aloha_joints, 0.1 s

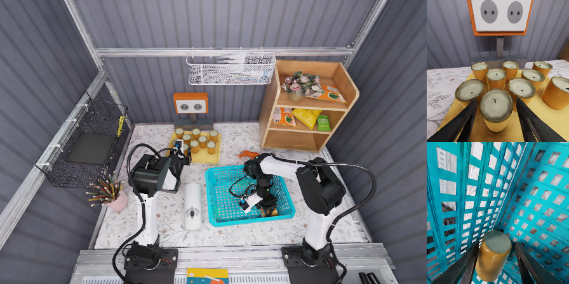R joints 32 111 68 -75 -12 -84, 170 -154 35, -49 -7 -87, 79 39 -48, 59. L joints -11 126 44 73 -2 -1, 501 216 66, 98 -15 -15, -15 -99 0, 61. Camera -123 60 873, 63 0 -77, -2 -100 -1
[-0.188, 2.205, 0.763, 1.277, -0.032, -0.020, 0.68, 0.561, 1.936, 1.193, -1.312, -0.205, -1.458, 0.66]

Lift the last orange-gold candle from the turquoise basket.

[-0.188, 2.214, 0.761, 1.249, -0.032, -0.019, 0.67, 0.575, 1.965, 1.181, -1.304, -0.183, -1.459, 0.21]
